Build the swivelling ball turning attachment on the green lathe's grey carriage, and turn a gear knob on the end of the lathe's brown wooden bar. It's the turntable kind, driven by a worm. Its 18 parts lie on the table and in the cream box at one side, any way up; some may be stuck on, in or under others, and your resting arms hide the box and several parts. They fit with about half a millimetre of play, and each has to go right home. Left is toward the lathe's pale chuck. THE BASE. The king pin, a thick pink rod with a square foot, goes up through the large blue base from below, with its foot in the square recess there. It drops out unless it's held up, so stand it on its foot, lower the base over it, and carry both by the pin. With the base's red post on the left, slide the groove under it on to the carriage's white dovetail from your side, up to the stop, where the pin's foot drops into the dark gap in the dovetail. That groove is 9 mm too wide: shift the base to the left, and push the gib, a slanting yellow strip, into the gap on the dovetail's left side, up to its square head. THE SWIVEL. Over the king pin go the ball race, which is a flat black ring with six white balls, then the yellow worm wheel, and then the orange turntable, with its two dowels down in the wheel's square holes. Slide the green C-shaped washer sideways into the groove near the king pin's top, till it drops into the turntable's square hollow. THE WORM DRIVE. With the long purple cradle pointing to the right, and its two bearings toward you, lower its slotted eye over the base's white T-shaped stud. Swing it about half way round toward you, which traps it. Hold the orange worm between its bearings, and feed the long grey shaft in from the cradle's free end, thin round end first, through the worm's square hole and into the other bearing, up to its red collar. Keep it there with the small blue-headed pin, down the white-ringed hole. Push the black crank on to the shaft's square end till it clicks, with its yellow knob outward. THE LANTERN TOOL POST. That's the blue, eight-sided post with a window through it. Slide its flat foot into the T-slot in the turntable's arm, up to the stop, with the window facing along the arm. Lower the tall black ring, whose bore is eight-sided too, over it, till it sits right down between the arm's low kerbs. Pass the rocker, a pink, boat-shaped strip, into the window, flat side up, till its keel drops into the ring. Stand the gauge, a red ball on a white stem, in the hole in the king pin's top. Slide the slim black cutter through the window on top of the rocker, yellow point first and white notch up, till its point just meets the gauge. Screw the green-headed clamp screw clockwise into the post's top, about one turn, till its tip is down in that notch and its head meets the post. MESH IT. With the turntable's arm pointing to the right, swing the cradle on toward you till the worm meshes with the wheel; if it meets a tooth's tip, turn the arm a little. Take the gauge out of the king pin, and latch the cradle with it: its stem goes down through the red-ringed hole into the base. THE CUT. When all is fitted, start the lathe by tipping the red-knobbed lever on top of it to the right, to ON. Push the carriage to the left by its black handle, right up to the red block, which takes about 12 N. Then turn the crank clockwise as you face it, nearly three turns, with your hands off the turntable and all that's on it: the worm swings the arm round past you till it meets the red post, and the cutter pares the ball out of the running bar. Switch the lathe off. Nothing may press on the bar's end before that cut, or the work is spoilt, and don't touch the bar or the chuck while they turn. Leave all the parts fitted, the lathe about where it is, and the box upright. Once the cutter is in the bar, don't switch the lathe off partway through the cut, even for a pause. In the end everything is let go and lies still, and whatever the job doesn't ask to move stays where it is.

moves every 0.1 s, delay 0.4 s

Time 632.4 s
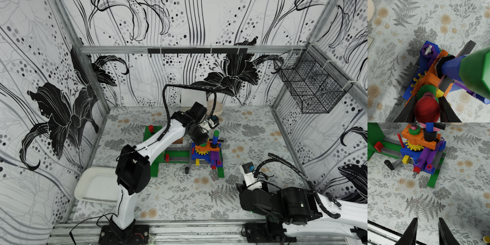C550 R555673315477571567594499533030 L523678372546586523546499411028

L498500497
L499499499
L500498500
L500498500
hold
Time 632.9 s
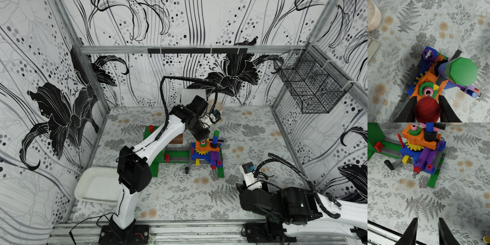C550 R555673315477571567594499533030 L524671372546585524546500411028

hold
hold
L507495487500501501490
L513490474
L521484454502501502490
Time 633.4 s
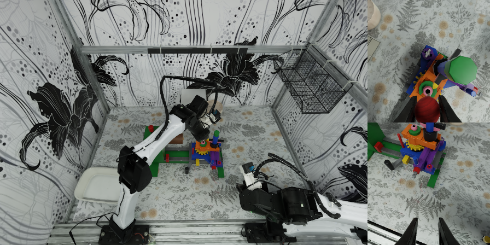C550 R555673315477571567594499533030 L523670372546586523546499411028

L523478441504500502490
L522482440506498502490
L521489446507496500490
L516508477506494499490
L514525505505493499490
L510527524504493498490
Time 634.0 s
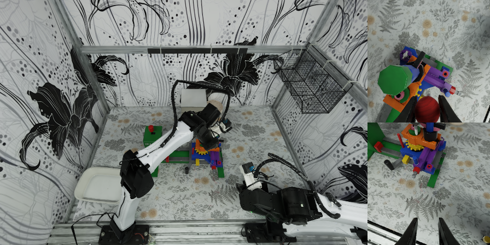C550 R555673315477571567594499533030 L533670356545587519541499409028

L509527529504494498490
L506525524503495499490
L504522518503496499490
L502517514503497499490
L501516514503497499490
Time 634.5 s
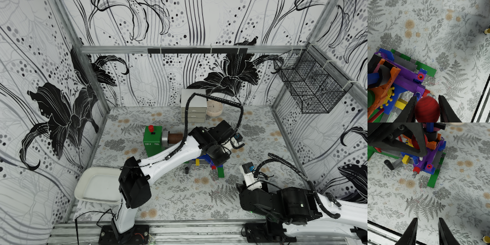C550 R555673315477571567594499533030 L541674345545587520540500409028

L500517513503497500490
L499520512502497500490
L498517510502497501490
L497511509502498501490
L497506509502498500490
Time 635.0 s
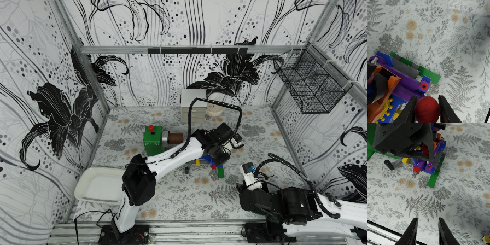C550 R555673315477571567594499533030 L543681349546586522542500409028

L496505508502498500490
L496505508502497501490
L495505508502497501490
L496504507502498501490
L497503505
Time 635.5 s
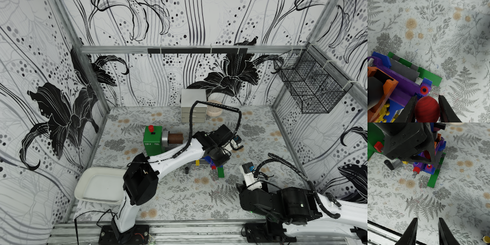C550 R555673315477571567594499533030 L544685350546586522542500409028

L498501503
hold
hold
hold
hold
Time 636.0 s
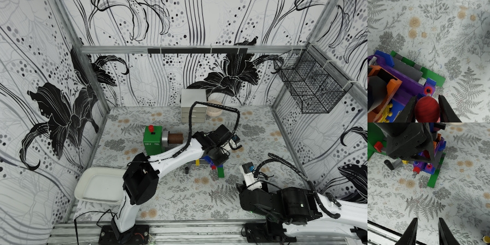C550 R555673315477571567594499533030 L543686351545586524544502410028

L500503499
L501505500501499500490
L501507500
L502506501502499499490
L502503500
L503500500
L502496500
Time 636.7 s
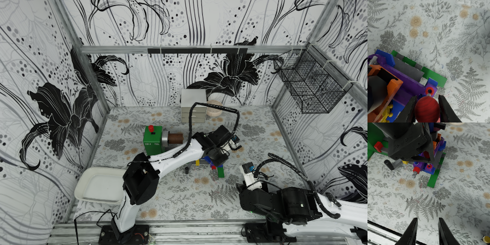C550 R555673315477571567594499533030 L542687352544586525545503411028

L501496499
L501496498
L501496498
L501496499
L501496499
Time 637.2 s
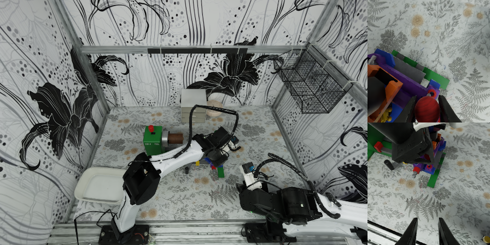C550 R555673315477571567594499533030 L542689353544586526545504411028

L501497499
L501497499
L501497499
L501497499
L501497499
L501497499
L500497499
L500497499
L500497500
L500497500
L500497500
L500497500
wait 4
L500502500
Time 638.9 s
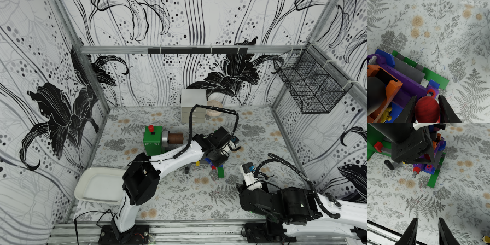C550 R555673315477571567594499533030 L543689352544586526546504411028

L500504500
L500506500
L500507500
L500507500
L500507500
L500507500
L500507500
L500507500
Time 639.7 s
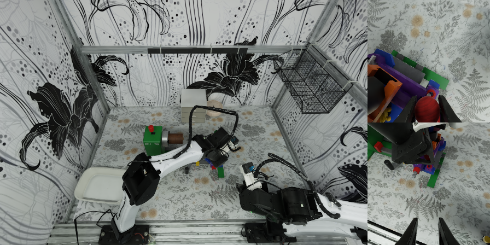C550 R555673315477571567594499533030 L543690352545585527546504411028

L499507500
L499507500
L499507499
L499507499
L499507499
L500500500500500500490
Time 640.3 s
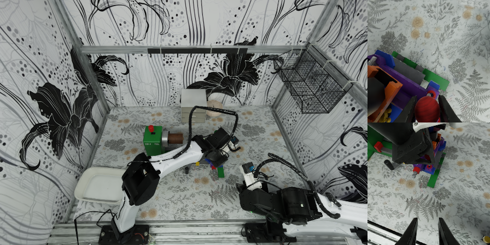C550 R555673315477571567594499533030 L543690353545585527546504411028

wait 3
L500499500
L500497499
L500497498
L501497496
L500497496
L501497496
L500497497
L500497497
L500497497
L500497497
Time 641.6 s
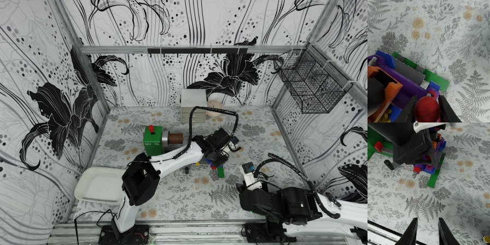C550 R555673315477571567594499533030 L543690353545585528546505411028

L500497497
L500498497
L499498498
L499497499
L500495501
L500495502
L501495502
L501496502
L501497502
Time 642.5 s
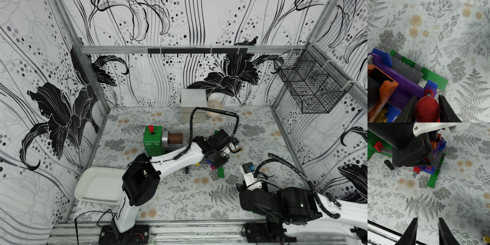C550 R555673315477571567594499533030 L543690351544585527546504411028

L501498502
L501498501
L502498501
L502498500
L502498501
L501498501
L501498501
L502498501
L502498501
L501498501
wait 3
L501501500
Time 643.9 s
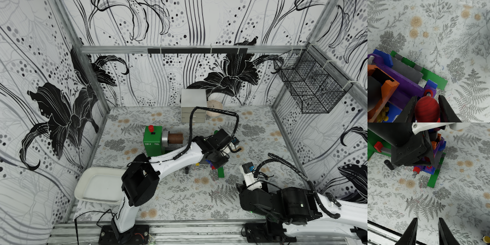C550 R555673315477571567594499533030 L543689351545585527545504411028

L501503500
L501504501
L500506501
L499508500
L499511499
L498514499
L497518498
L496520498
L496520498
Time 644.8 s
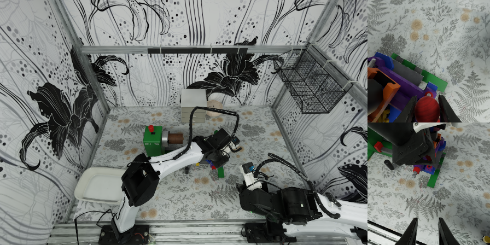C550 R555673315477571567594499533030 L544689352547584528545505411028

L496521498498500503490
L495524497498500503490
L494526496497500504490
L493529496497500505490
L492529495497500505490
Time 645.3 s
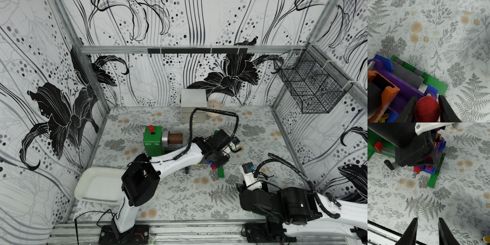C550 R555673315477571567594499533030 L545690352548583529545505411028

L491529495496500506490
L490528495496499507490
L489526495496499507490
L489526495496499507490
L488526496496499507490
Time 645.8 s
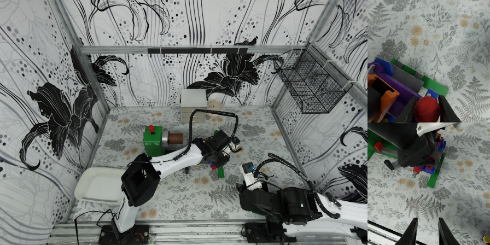C550 R555673315477571567594499533030 L546690353551581530545505411028

L489524496496499507490
L489521496497499507490
L490519497497499507490
L490517498497498506490
L491514499498498506490
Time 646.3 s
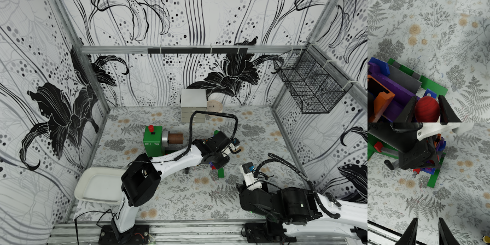C550 R555673315477571567594499533030 L546692352551581529544504410028

L491511500498498505490
L491511500498498505490
L494508500498498505490
L496504500498499505490
L498501500498499505490
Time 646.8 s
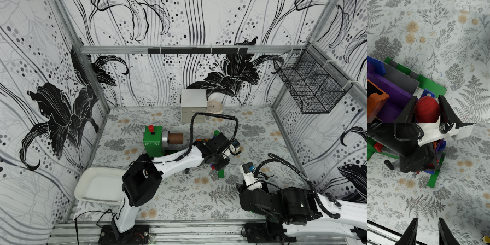C550 R555673315477571567594499533030 L546693351551581528544504410028

L501498500499499504490
L501493500499499503490
L501488500
L501483500
L502479500
L499478500
L496477500
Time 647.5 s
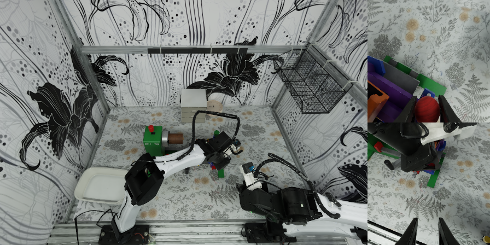C550 R555673315477571567594499533030 L546693352548584527544503411028

L493477501503500498490
L491476501503500498490
L489477501502499498490
L488478501502499498490
L487478501502499498490
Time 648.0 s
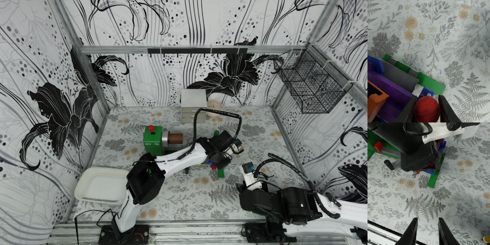C550 R555673315477571567594499533030 L547693351546585525544503410028

L485479501
L486481501
L486482501
L486483501
L486484501
L486485501
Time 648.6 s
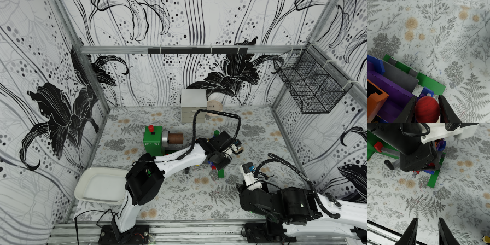C550 R555673315477571567594499533030 L546693351547584526544503410028

L486486501
L486486501
L486486501
L486486501
L486486501
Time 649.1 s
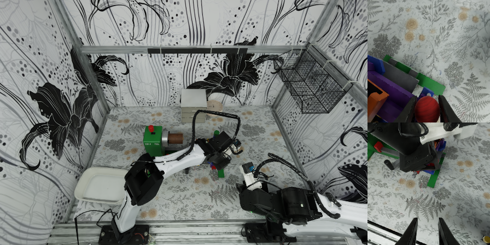C550 R555673315477571567594499533030 L546693351548584526544503410028

L486486501
L486486501
L486486501
L486486501
L490487501
L495487501
L499487502
L503487502
L503487502
L503483502
L503478502
L503474502503500498490
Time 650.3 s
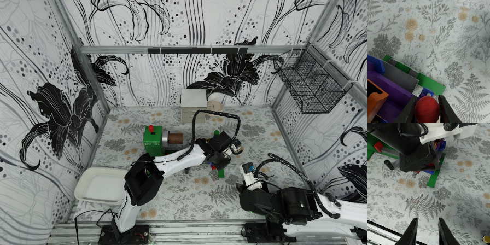C550 R555673315477571567594499533030 L546693351547584526544503410028

L503470502503500498490
L503472503503500497490
L503475504504499497490
L503478505504499496490
L503479505504499496490
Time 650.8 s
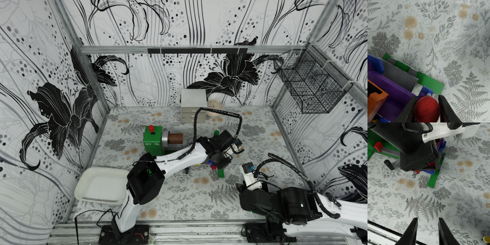C550 R555673315477571567594499533030 L546692351545586525544502410028

L503478505504499496490
L503479505504500496490
L503479505504500496490
L503481505504500496490
L504482504504500496490
L504484504503500496490
L508485503503501494490
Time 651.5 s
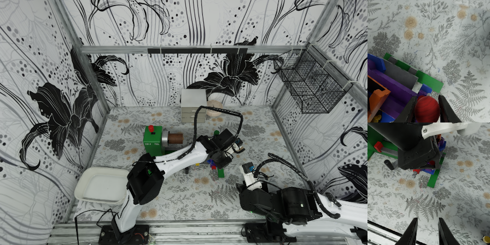C550 R555673315477571567594499533030 L546690350544586524544502410028

L513485501502502493490
L514487500502502493490
L513490499502502494490
L510494498501502495490
L507497498500502497490
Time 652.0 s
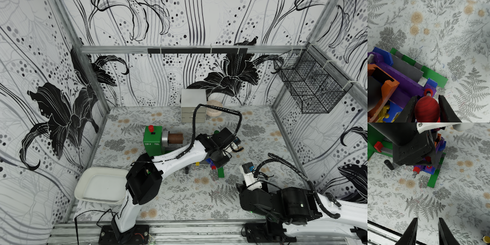C550 R555673315477571567594499533030 L543689351540588526547505412028

L504500497
L502503497
L501503498
L500503498
L500503498
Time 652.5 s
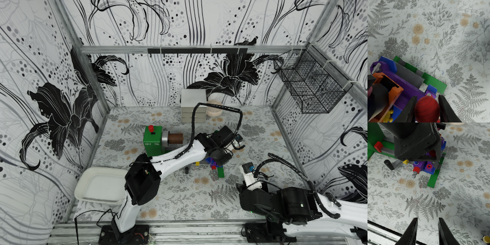C550 R555673315477571567594499533030 L546685353545584529547505412028

L499503499
L499503499
L499503499
L499503499
L496503499
L493504500
L490504500
L487503500
L488499501
L488497502
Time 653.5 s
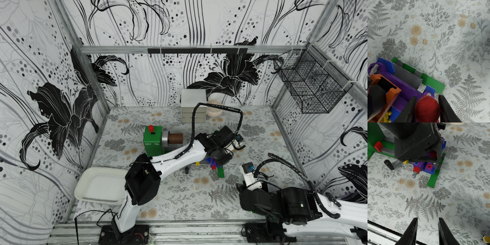C550 R555673315477571567594499533030 L547685352546584528545504411028

L491499504
L492502505
L494504504
L495505504
L495504504
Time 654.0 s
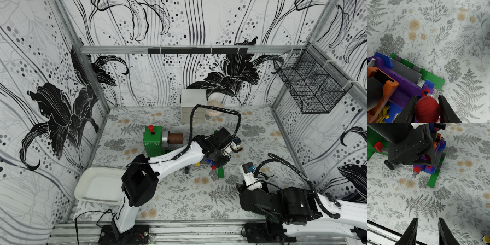C550 R555673315477571567594499533030 L544687350546585527544504410028

L496503504
L496503504
L496504504
L495504504
L495505504
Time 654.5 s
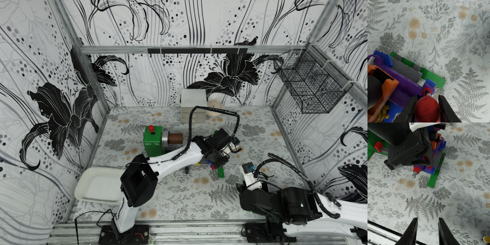C550 R555673315477571567594499533030 L543688350546585527544504410028

L495503504
L496502504
L495501504
L495502504
L495502503
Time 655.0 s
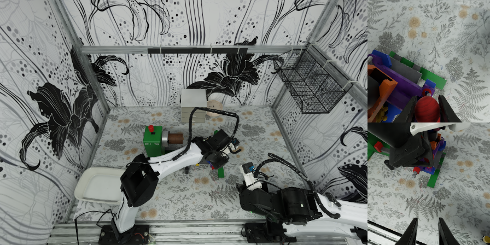C550 R555673315477571567594499533030 L543689350546585527544504410028

L495502503
L495501503
L497500502
L498499501
hold
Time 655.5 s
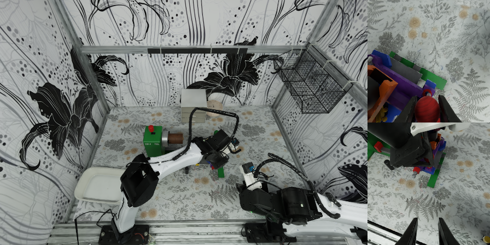C550 R555673315477571567594499533030 L543689351546584527544504410028

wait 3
L500500499
L501500499
L501501499
L501502499
L501503499
L501504499
L501505499
L501505499
L501506499
L501507499
L500506499
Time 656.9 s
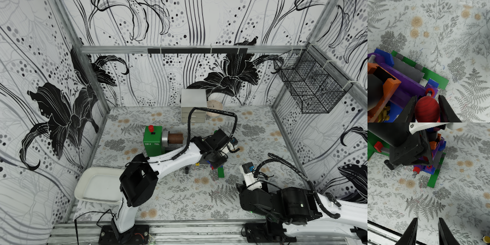C550 R555673315477571567594499533030 L542690351546584527545504411028

L500505499
L500505499
L500505499
L500505499
L500505499
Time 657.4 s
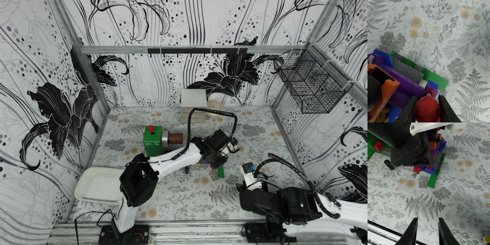C550 R555673315477571567594499533030 L542690352547584527545504411028

L500505499
L499505499
L499504500
L499504500
L499504500
L499504500
L499504500
L499504500
L499503500
L499503500
L499503500
L499503500
L499503500
L499503500
L499503500
L499503500
L499503500
L499503500
L500500500500500500490
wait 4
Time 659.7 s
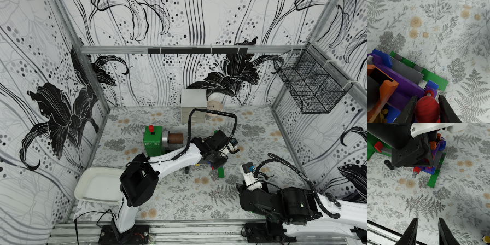C550 R555673315477571567594499533030 L543691351547584527545504411028

L500501500
L500504500
L500507500
L500510500
L500511500
L500511500
L500512500
L500512499
L500510499
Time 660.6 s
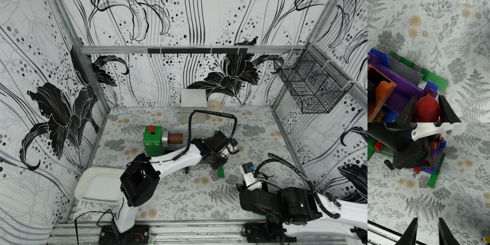C550 R555673315477571567594499533030 L543692351547584527545504411028

L500507499
L499505500
L499504499
L500504499
L500504499
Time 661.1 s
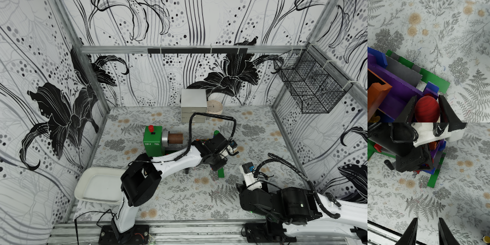C550 R555673315477571567594499533030 L543695351547584528545504411028

L499503500
L499503500
L500501499
L500498499
L500498499500500500514
L500498500500500500511
L500498500500500500509
hold
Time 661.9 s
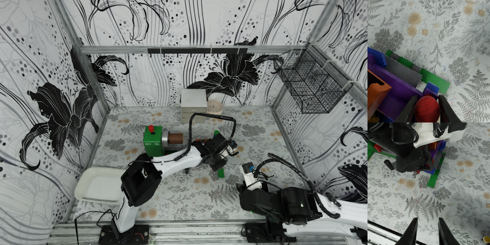C550 R555673315477571567594499533030 L543696351547584528545504411028

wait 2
L497489498
L495479497
L492470495
L491460495
L493463496
L496466498502500496500
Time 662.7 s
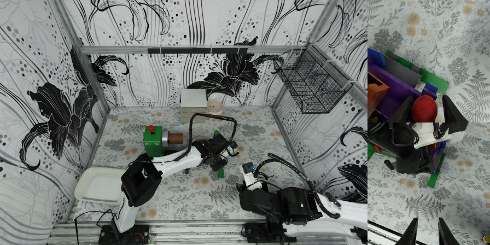C550 R555673315477571567594499533030 L543696351547584528545505411038

L501470501503500494500
L504470503504501493500
L505471504504501493500
L506471504504501493500
L507472504504501493500
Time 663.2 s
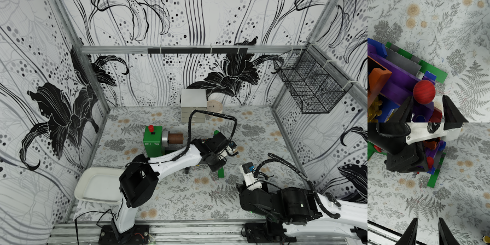C550 R555673315477571567594499533030 L539693349542587525545504411038

L508477503504501494500
L507486502502501495500
L505496501
L504501501
L503502500
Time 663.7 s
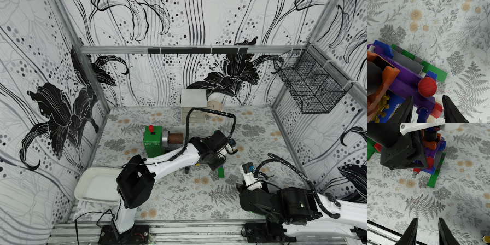C550 R555673315477571567594499533030 L539688349544585527545505411038

L502503500
L501503500
L500503499
L500504499
L499504499
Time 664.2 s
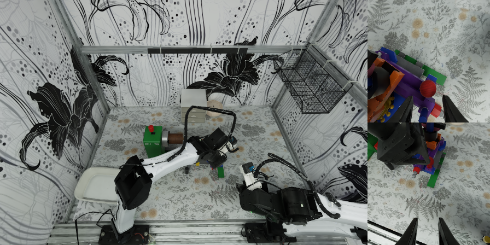C550 R555673315477571567594499533030 L540685350547583529545505411038

L499504500
L499504499
L499504500
L499504499
L499504499
L499504500
L499504500
L499504500
R511504504496511501500 L483496496499504498500
R523509508491521502500 L468488493498507495500
R539515509485535503500 L443484490498512487500
R549517507481544505500 L433472490500517477500
R551519500479549508512 L430477483504521470500
